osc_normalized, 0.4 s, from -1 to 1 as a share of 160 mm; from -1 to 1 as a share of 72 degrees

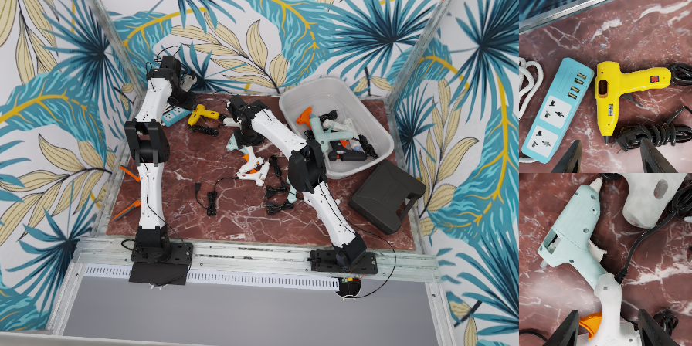R 417 44 74, 21 8 -97, 35 -94 0, 53. L 574 297 107, 37 -11 -92, -30 -95 -1, 50. Camera -188 -31 951, 48 2 -88, 5 -100 0

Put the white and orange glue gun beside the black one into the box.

[-0.013, 0.004, -0.156, -0.018, 0.020, 0.004, -0.14, 0.000, 0.000, 0.000, 0.000, 0.000, 0.000, -0.06]
